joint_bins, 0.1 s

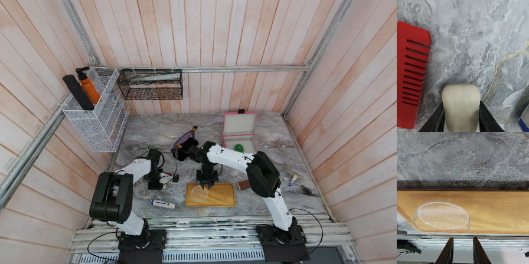R joints 50 126 101 -76 -16 51, 207 16 59, -33 4 -94, -4 -100 -2, 23. L joints -7 91 46 -44 5 82, 243 258 16, 0 -9 -100, -100 0 0, 38. Camera -115 59 895, 63 -1 -78, -3 -100 -1

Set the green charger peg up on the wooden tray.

124 126 134 123 136 126 66 123 124 133 121 128 124 0
